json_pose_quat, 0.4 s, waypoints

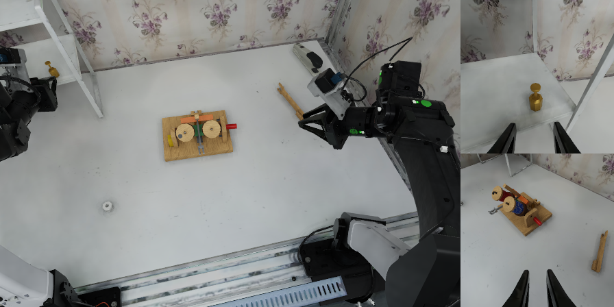R 247 -258 209, 60 60 -53, 70 -71 -1, 20. L 511 325 193, 95 -16 -27, -17 -99 1, 40. Camera -115 -8 712, 52 -12 -84, -21 -98 0
{"right": {"position": [0.247, -0.258, 0.209], "rotation": [0.187, -0.811, -0.331, -0.445], "gripper": 0.020}, "left": {"position": [0.511, 0.325, 0.193], "rotation": [0.054, 0.794, -0.064, 0.602], "gripper": 0.040}}

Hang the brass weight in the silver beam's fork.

{"right": {"rotation": [0.187, -0.810, -0.331, -0.446], "gripper": 0.019}, "left": {"position": [0.516, 0.323, 0.191], "rotation": [0.056, 0.789, -0.075, 0.607]}}
